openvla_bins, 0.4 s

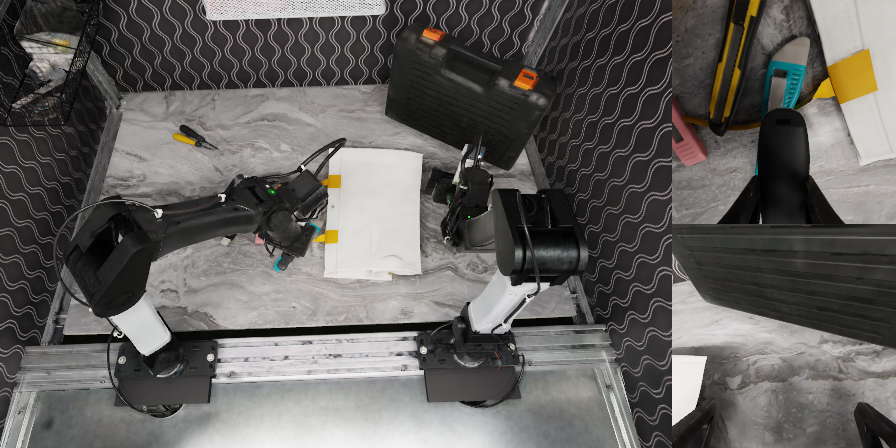R 279 -116 986, 8 -59 80, 98 21 6, 95. L -90 41 906, 8 29 95, 91 38 -19, 31. Camera 885, -1 -47 -88

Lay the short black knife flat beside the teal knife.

128 128 128 128 128 128 255 129 171 121 129 129 129 50
